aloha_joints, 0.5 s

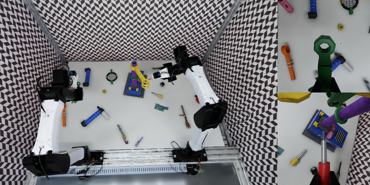R joints 11 108 111 -68 -30 -97, 412 -133 244, 25 56 -79, 84 28 47, 15. L joints 4 73 80 -68 2 3, 297 320 246, 47 0 -89, 0 -100 0, 14. Camera -92 19 943, 49 -3 -87, -3 -100 2
[0.073, 1.282, 1.397, -1.194, 0.028, 0.052, 0.14, 0.200, 1.878, 1.933, -1.182, -0.532, -1.696, 0.16]

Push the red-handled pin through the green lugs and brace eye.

[0.073, 1.282, 1.397, -1.194, 0.028, 0.052, 0.00, 0.184, 2.025, 2.156, -1.330, -0.656, -1.848, 0.00]
